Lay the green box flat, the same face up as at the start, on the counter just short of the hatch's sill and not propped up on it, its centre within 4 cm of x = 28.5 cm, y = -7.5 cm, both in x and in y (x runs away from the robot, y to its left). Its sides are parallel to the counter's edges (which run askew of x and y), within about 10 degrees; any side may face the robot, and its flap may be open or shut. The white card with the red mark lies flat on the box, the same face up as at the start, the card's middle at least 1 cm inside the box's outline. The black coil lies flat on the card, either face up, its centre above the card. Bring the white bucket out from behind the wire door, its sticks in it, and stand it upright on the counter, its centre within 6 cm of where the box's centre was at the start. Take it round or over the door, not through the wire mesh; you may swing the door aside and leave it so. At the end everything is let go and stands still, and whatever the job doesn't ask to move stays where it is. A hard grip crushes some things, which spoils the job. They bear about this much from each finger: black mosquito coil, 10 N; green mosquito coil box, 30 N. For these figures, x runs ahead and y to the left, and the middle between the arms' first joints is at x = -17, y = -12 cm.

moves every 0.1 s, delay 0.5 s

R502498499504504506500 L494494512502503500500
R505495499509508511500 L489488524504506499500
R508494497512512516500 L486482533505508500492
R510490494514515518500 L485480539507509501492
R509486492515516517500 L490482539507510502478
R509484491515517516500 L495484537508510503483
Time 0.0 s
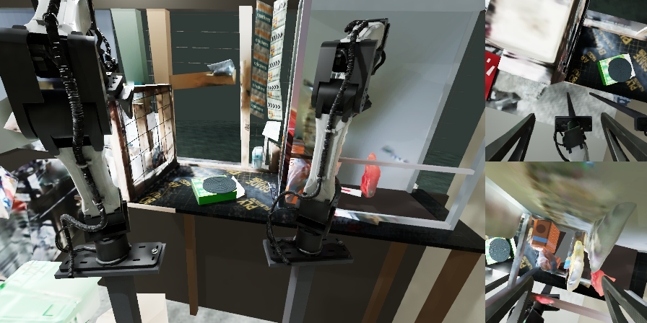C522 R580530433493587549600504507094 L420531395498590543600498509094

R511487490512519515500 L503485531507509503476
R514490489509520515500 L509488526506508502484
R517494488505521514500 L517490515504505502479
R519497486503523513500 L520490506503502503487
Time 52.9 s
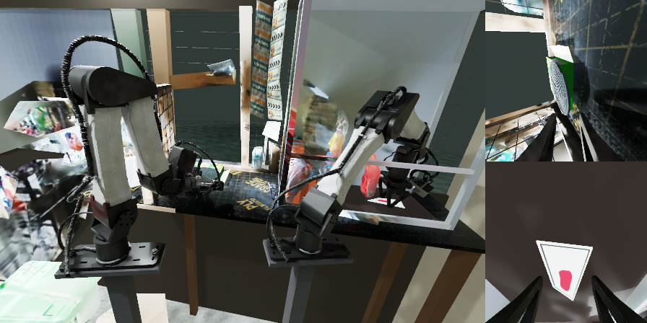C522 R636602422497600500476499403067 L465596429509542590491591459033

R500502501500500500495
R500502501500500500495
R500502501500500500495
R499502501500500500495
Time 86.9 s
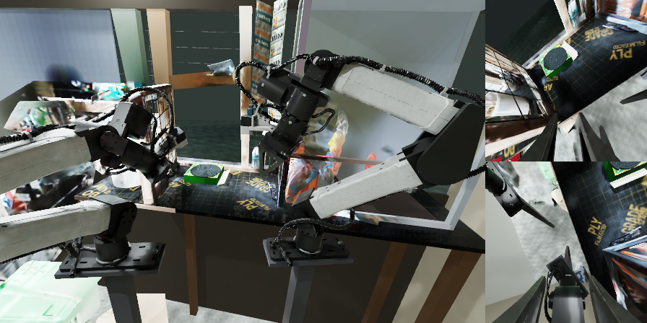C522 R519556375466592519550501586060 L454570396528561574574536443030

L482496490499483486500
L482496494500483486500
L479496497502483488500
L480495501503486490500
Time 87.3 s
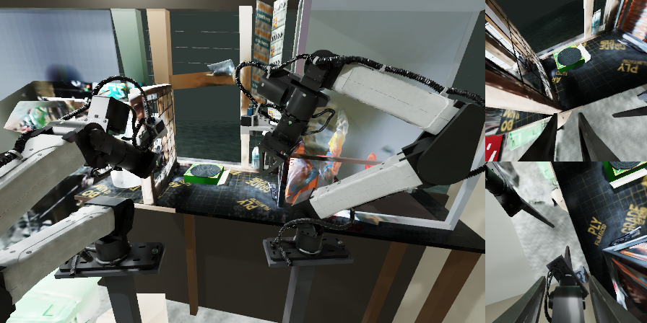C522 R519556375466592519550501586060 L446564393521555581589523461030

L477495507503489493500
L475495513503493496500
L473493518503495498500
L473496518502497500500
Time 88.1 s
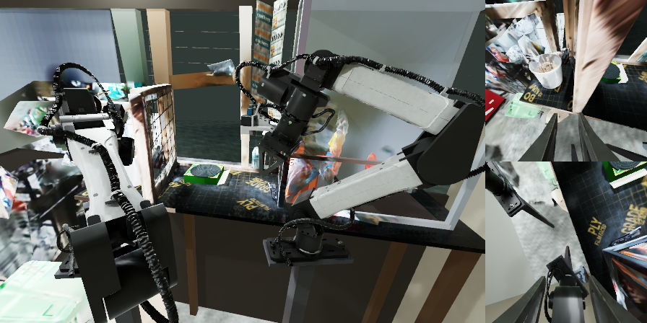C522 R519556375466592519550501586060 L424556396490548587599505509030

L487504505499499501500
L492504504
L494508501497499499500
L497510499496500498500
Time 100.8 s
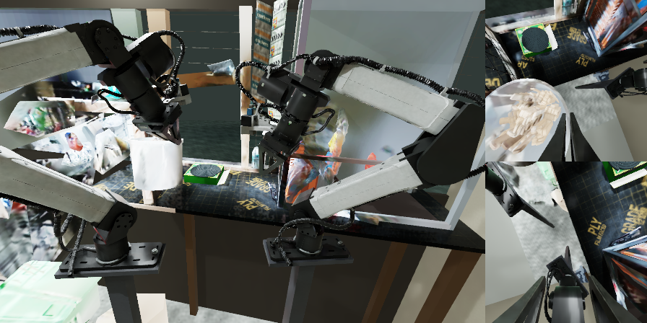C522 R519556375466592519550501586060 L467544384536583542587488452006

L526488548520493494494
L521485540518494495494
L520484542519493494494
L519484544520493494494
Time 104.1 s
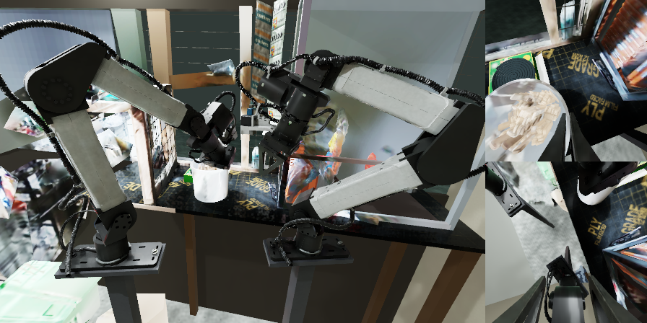C522 R519556375466592519550500586060 L495575421531573561590499456006

L498503498
L498503498
L498503498
L499502498499500501518
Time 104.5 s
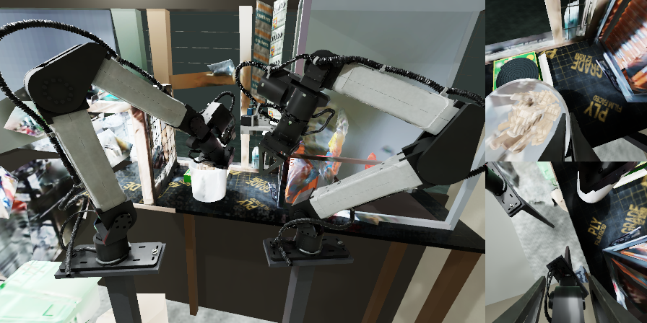C522 R519556375466592519550501586060 L494575422529573562591500457006

L499502497499500501518
L499500497499500501515
L504491499501501499500
L502484496499502500500
L500478493497502501500
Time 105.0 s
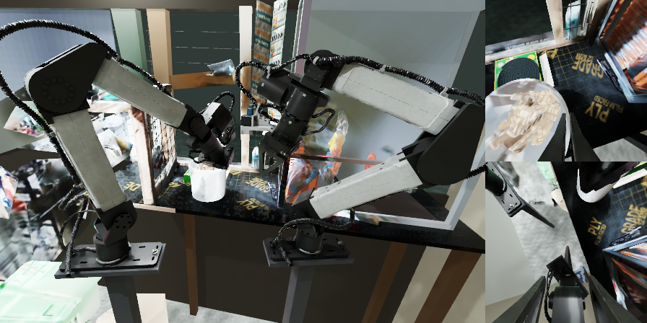C522 R519556375466592519550500586060 L493575422528573562591501458007

L500468492497502501500
L502458494498502499500
L500451488498504497507
L498446482498506496507
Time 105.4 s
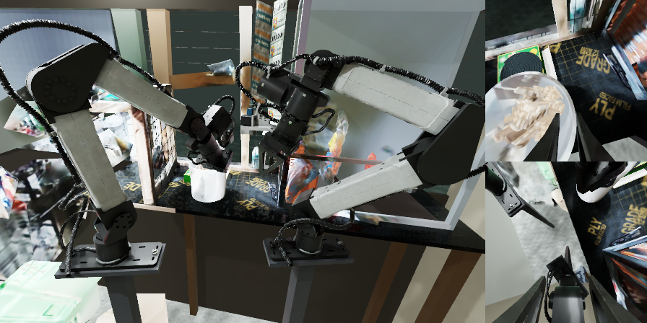C522 R519556375466592519550500586060 L491578421524576561591504459023

L494448472498508495519
L492451466496510494515
L493459466496510494508
L493461465495510495515
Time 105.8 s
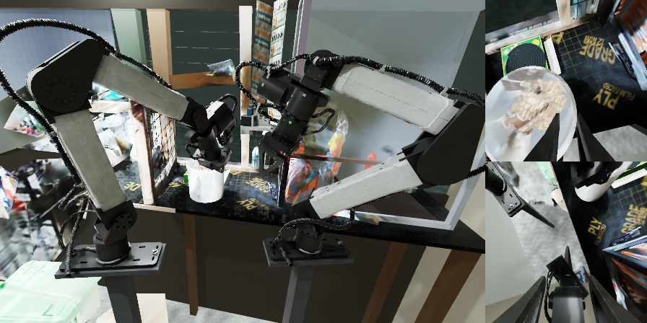C522 R519556375466592519550500586060 L488576418517582554591508459025

L493463466495510495515
L494464467496510495508
L498468474498509494500
L509467491504507490500
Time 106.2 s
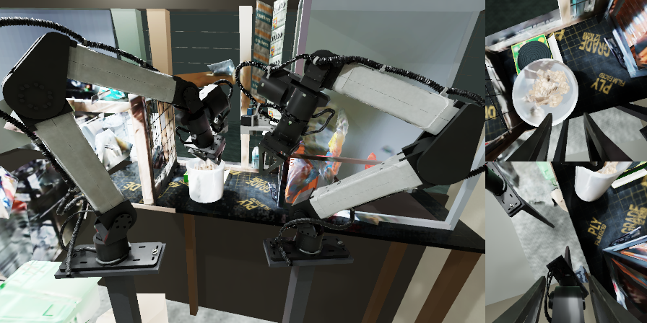C522 R519556375466592519550500586060 L483566411517585549589508455045

L519465507511505486500
L525462515514504483500
L528458520516503482500
L527460518515503482500
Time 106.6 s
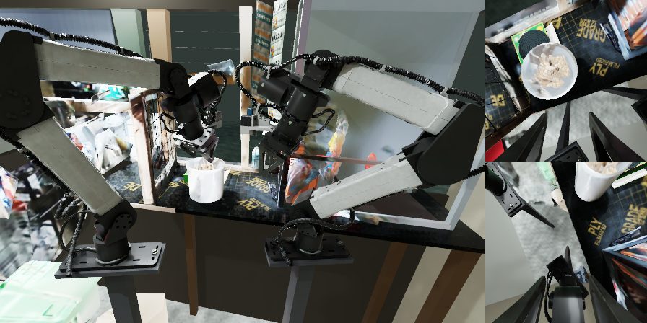C522 R519556375466592519550500586060 L477560402516589542586507450059

L524462514514503484500
L521464512512503485500
L519466510511503486500
L519466509511503486500
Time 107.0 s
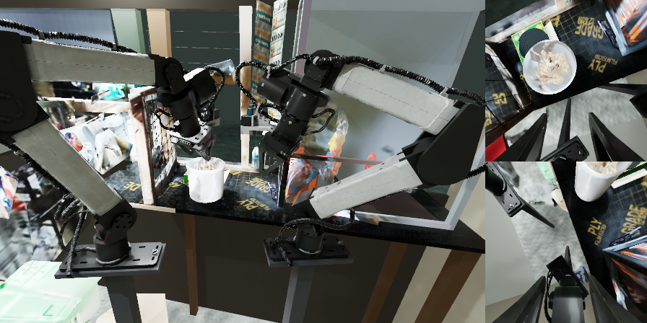C522 R519556375466592519550500586060 L477559401517589542586507449059

L518466509511503487500
L517469508510503488500
L514477506507503490500
L510488504504502494500
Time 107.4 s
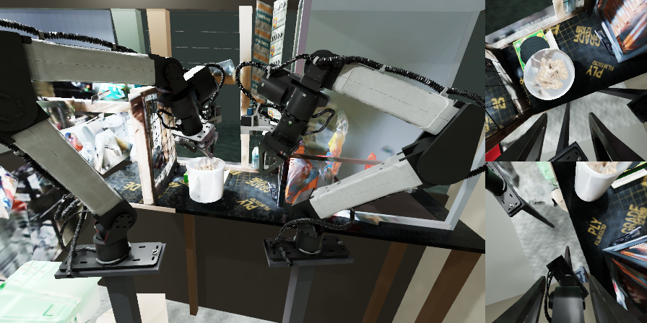C522 R519556375466592519550500586060 L478557402520587544586506449059

L507496502501502497500
L504499500
hold
hold
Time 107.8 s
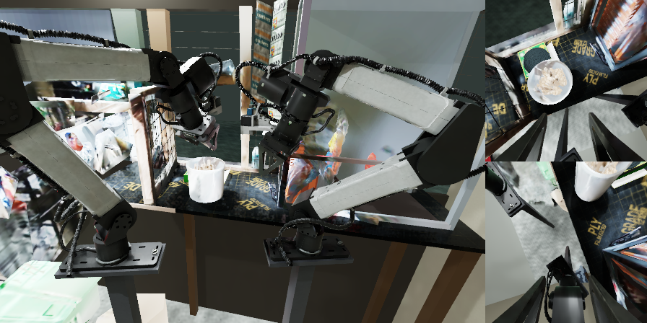C522 R519556375466592519550500586060 L480551404527582551586504449059

hold
hold
hold
hold
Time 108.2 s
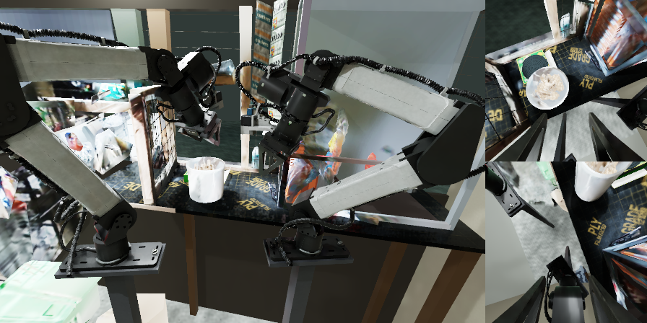C522 R519556375466592519550500586060 L482548405531579552585501448059

hold
hold
hold
hold
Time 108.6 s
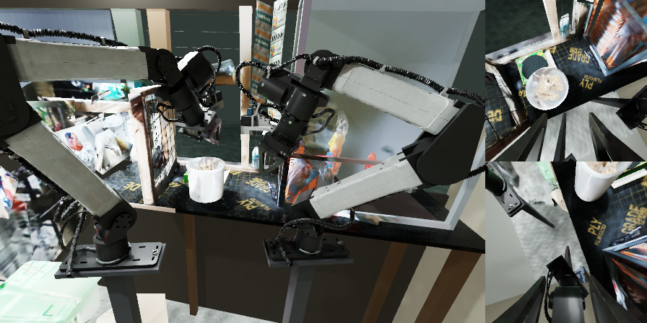C522 R519556375466592519550500586060 L483548405531579552585501447059

hold
hold
hold
hold
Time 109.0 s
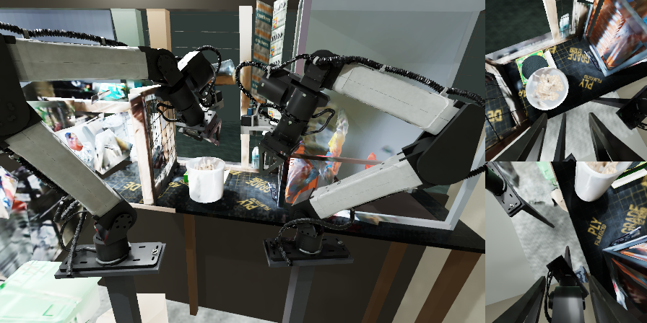C522 R519556375466592519550500586060 L483548405531579552585501447059

done
